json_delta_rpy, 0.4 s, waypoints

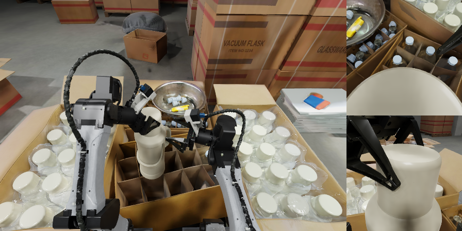R 281 -19 702, 30 95 0, 95 -30 0, 93. L 315 65 725, 49 -61 -62, -76 -65 3, 85. Camera -80 -5 1142, 70 -3 -71, -2 -100 2

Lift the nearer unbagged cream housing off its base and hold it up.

{"right": {"position": {"x": 4.2, "y": 1.0, "z": -3.0}, "rotation": {"roll": 0.3, "pitch": 1.0, "yaw": -0.7}}, "left": {"position": {"x": -12.2, "y": -4.6, "z": 13.2}, "rotation": {"roll": -1.4, "pitch": -2.8, "yaw": -1.9}, "grip": 0.47}}
